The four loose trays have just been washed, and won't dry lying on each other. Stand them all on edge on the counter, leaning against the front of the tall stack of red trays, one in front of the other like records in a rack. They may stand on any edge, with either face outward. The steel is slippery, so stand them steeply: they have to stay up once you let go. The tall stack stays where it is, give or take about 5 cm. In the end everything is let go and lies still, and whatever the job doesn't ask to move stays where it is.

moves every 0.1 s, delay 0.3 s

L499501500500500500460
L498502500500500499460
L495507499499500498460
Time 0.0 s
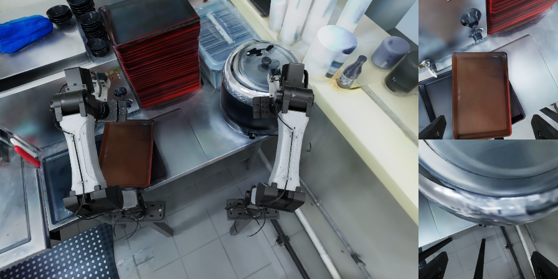C563 R551672366497586551600500506094 L416672363498588548600502501095

L492511498498500496469
L486519497497501494479
L483524496497502491494
L479530496496503489500
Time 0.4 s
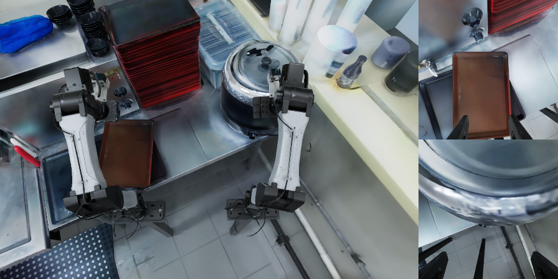C563 R551672366497586551600500506094 L414673363498588547600501502030

L479533497497504487500
L483529499498505488500
L484529498499506488500
L484529498500506488500
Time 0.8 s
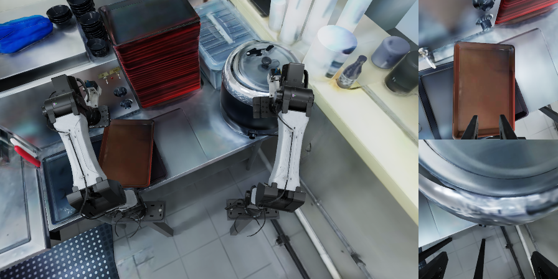C563 R551672366497586550600500506094 L407681360503591542600494506025

L481532496500505487500
L488524498500505489500
L488524498501506489500
L487525496502505488500
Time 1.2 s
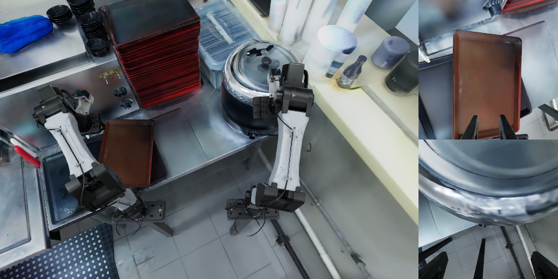C563 R551672366497586550600500506094 L398691359513592538598483508025

L482532493501504486500
L488526494501504488500
L489526495502504488500
L488525495502504488500
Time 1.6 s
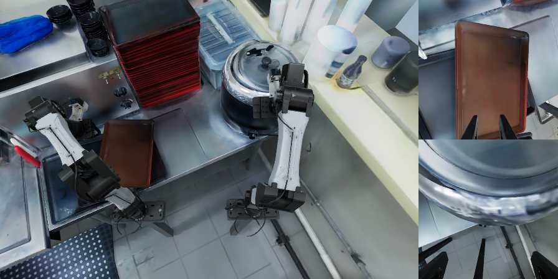C563 R551672366497586550600500506094 L390701357523591535596472508025

L486528493502503487500
L485532492501502486500
L486530492502502486500
L490522494503502488500
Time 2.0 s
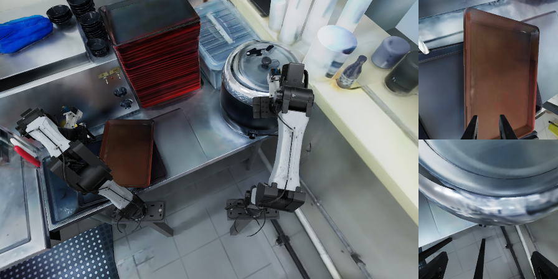C563 R551672366497586550600500506094 L382711355532589533593464508025

L493519497503502490500
L495514500504502492500
L497510502504501493500
L500510503504501494500
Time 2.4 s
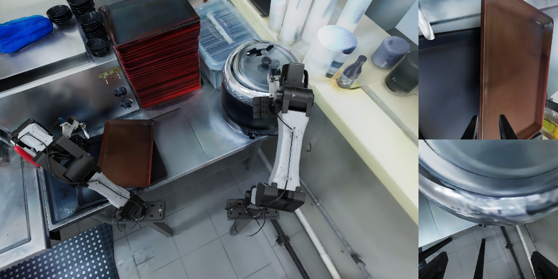C563 R551672366497586550600500506094 L377721352541586531588454509025

L504508505504500495500
L507507505504500495500
L509506504503500494500
L512507503502500494500
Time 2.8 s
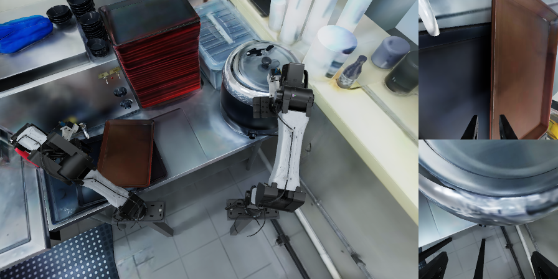C563 R551672366497586550600500506094 L375725352543585531588453508025

L513507504502500494500
L514507504501500493500
L513505504501500494500
L513504505501500494500
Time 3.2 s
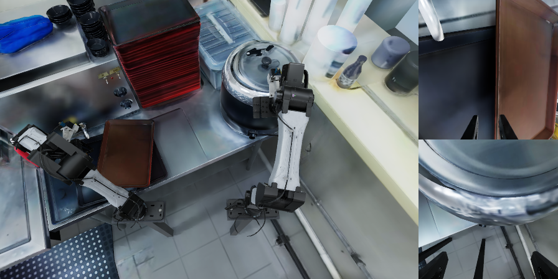C563 R551672366497586550600500506094 L374727353542584533588453507025

L513504503501499493500
L512502502501499493500
L511501501501498493500
L511500501501499493500
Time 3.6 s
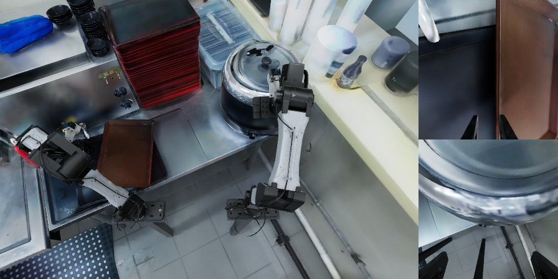C563 R551672366497586550600500506094 L375729353542585533588454506025

L512500501500499492500
L512499501500499493500
L511499501500498493500
L512499501500498493500
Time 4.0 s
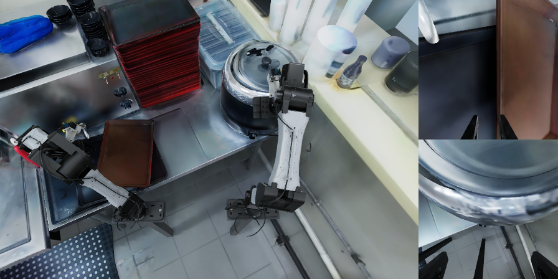C563 R551672366497586550600500506094 L375730354542585533589454505025

L512499501500499493500
L512499501500499493500
L512499500500499493500
L512499500500499493500
L512499500500499493500
L512499500500499493500
L512499500500499493500
L511499500500499493500
L509499500500499494500
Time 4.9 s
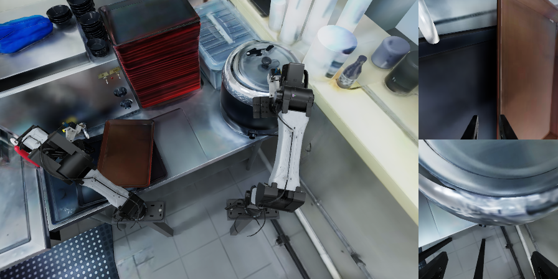C563 R551672366497586550600500506094 L375730354542584533588453506025

L506500499500500496500
L505501499499500497500
L504501499499500497500
L504501499499500497500
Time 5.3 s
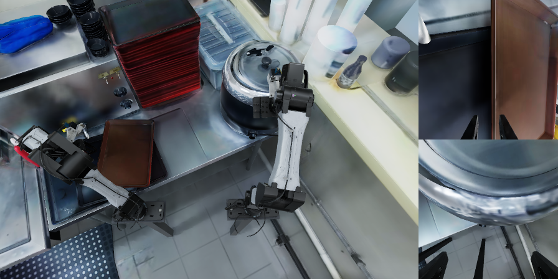C563 R551672366497586550600500506094 L377729354545583534587450506025

L504501499
L503500499
L503500499
L502500499
hold
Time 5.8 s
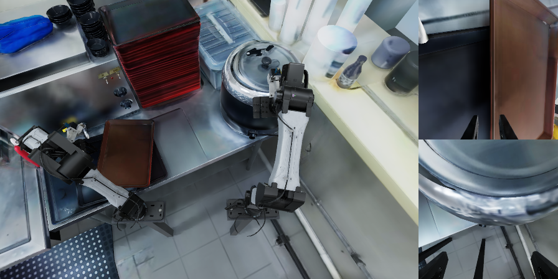C563 R551672366497586550600500506094 L377729354546582534586449506025

hold
L502500499
L502501500
L504503500
L506505501
L508507502
L506508503
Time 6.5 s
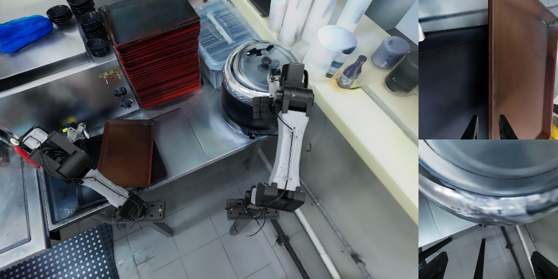C563 R551672366497586550600500506094 L378730354547582534586449506025

L503508505
L501507506502500503500
L500506507502500503500
L500506506502500503500
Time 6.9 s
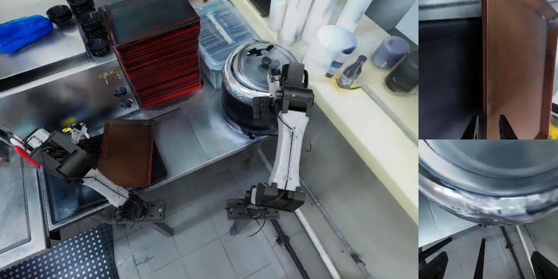C563 R551672366497586550600500506094 L381732354549581532584446507025

L500506506502499503490
L500506505502499503490
L499505505502499503490
L498503506502499503494
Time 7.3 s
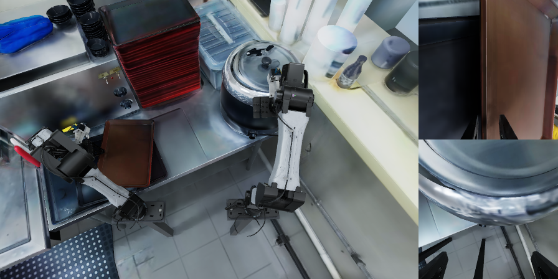C563 R551672366497586550600500506094 L383735355549581532584446506022

L498502505502500503500
L498501505
L498500504
L498500503
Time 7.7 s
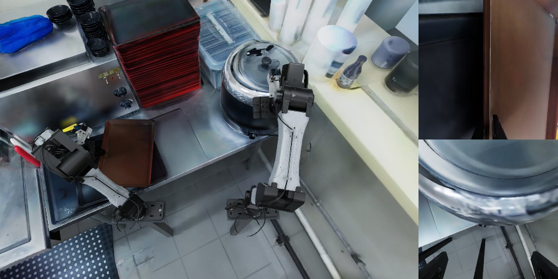C563 R551672366497586550600500506094 L384737355549581532584447507009

L498500502501499501491
L498500502501499501491
L499499502
hold
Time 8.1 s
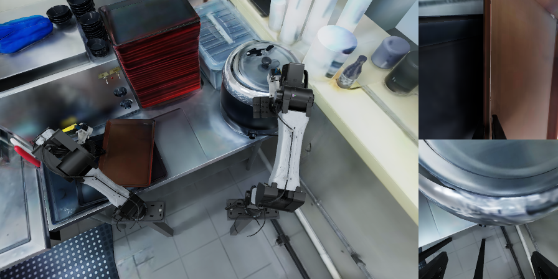C563 R551672366497586550600500506094 L384737356548582532585447506003

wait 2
L500498501
L500496500
L500494500
L501489499
L502484497
L507477493503500501498
L511470488505500502498
L516460487511500505498
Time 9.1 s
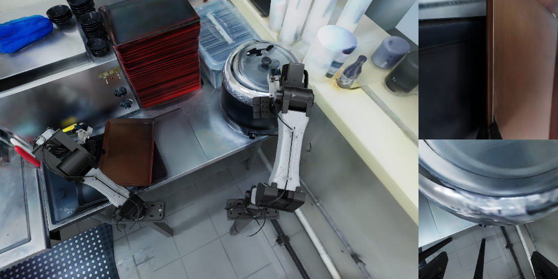C563 R551672366497586550600500506094 L384737356548582533585448507003

L518454488517501507498
L522447495524504509498
L525442503528507510498
L532437513529511512498
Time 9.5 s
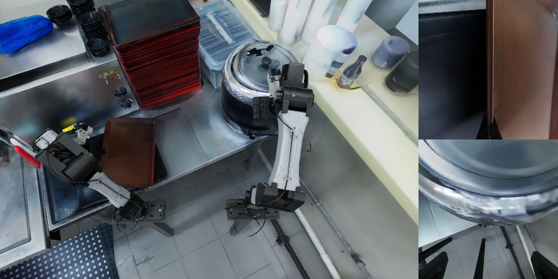C563 R551672366497586550600500506094 L387731353545582536587451504003

L536434520529514514498
L542434528526518516498
L546435534523520517498
L544438541519520519498
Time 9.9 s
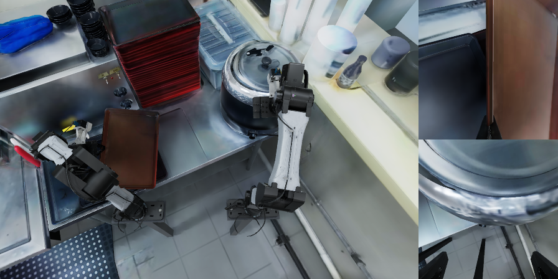C563 R551672366497586550600500506094 L394715352537577552592463489003

L539437547517519521498
L535442552515516525498
L531448554514513528498
L528456557514510530498
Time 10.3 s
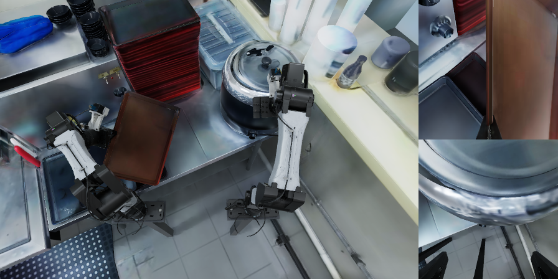C563 R551672366497586550600500506094 L411698361540573556590482460003

L525461561515507531498
L522466565516505532498
L521467567519504533498
L519467568522503532498
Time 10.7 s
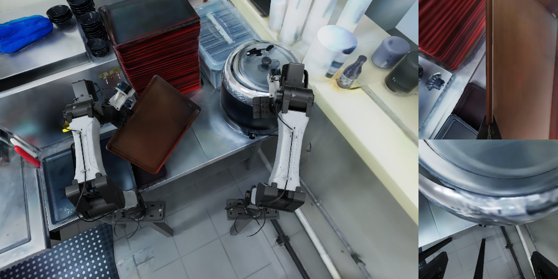C563 R551672366497586550600500506094 L431685377535577554576511436003

L518467569524503531498
L516466569525503529498
L516465569526504527498
L514465565526503524498
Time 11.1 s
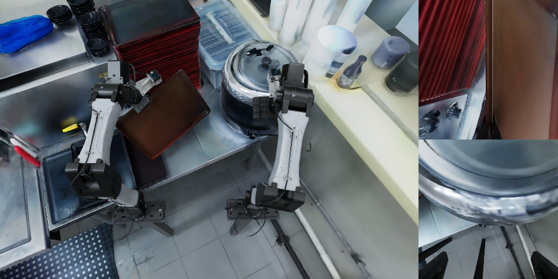C563 R551672366497586550600500506094 L445684392520580557560535428003

L512464561526503521498
L510463556525503518498
L508462553525502516498
L506461547524502513498
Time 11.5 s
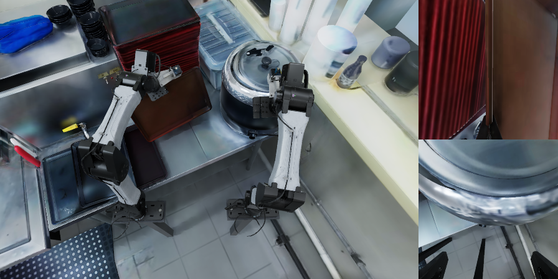C563 R551672366497586550600500506094 L454685407508577564543555428003

L505461542523501511498
L503460537521501508498
L501460533520500506498
L500460529519499505498
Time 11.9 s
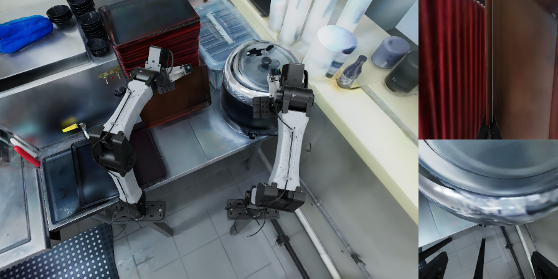C563 R551672366497586550600500506094 L459686416504572569530565430003

L499461525518499504498
L499462522517498502498
L498462521516498501498
L497462520516497501498
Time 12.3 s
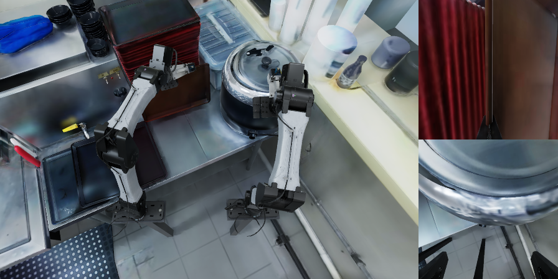C563 R551672366497586550600500506094 L461686420502569572525570432003

L497462519516497501498
L497464518515497501498
L497464518515497500498
L497464518515497500498
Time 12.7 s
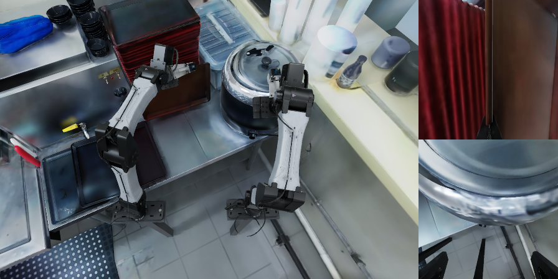C563 R551672366497586550600500506094 L461685421502569573524570433003

L497464518515497500498
L497464518515497500498
L497464518515497500498
L497464517515497500498
L497464517515497500498
L498467516514498500498
L498471514513498500498
L498472513512498500498
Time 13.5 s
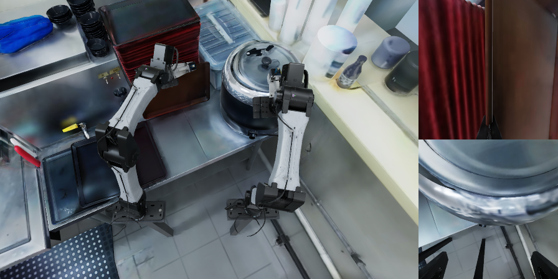C563 R551672366497586550600500506094 L461683421501567574524572435003

L498472513512498500498
L498473512512498500498
L499473512512499499498
L499473512511499499498
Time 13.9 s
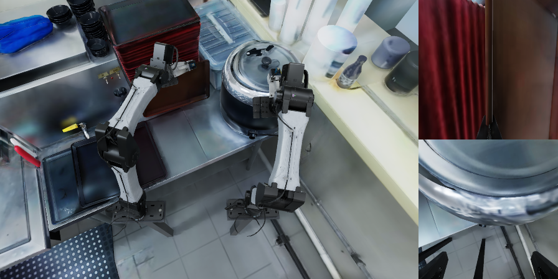C563 R551672366497586550600500506094 L461683422501566575524573436003

L499474512511499499498
L499474511511498499498
L499474511511498499498
L499474511511498499498
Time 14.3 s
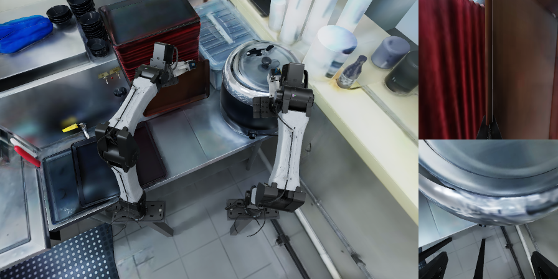C563 R551672366497586550600500506094 L461683422501566575524573436003

L499474512511498499498
L499474511511498499498
L499475511510499499498
L499477510509499499498
L499477509509499499498
L499479509509499499498
L499480509508499500498
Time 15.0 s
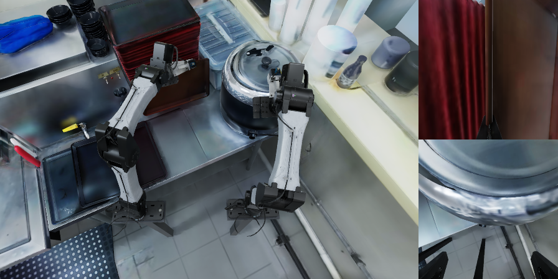C563 R551672366497586550600500506094 L461682423500565576524574437003

L499480509508499500498
L499481509509499500498
L498483509508499500498
L498489510508499500498
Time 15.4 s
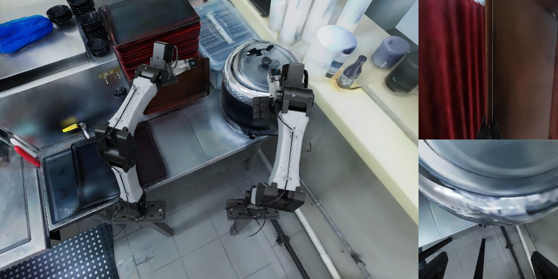C563 R551672366497586550600500506094 L461681423501564577524575438003

L497494511508499500498
L495503513508498500498
L493510514508498500498
L493512515509498500498
